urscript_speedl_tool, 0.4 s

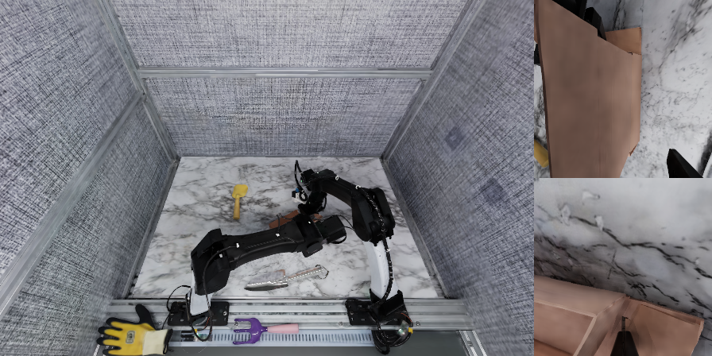R 163 866 470, -24 95 -22, 81 32 49, 0. L 131 740 340, 8 87 49, 47 40 -79, 60. Camera 881, 0 77 64, 100 0 0

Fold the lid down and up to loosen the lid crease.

speedl(in_tool([0.000, 0.000, 0.000, 0.00, 0.00, 0.00]), a=5) # right
rq_move(255) # right
speedl(in_tool([0.002, -0.047, -0.003, -0.36, -0.01, -0.15]), a=5) # left
rq_move(90) # left
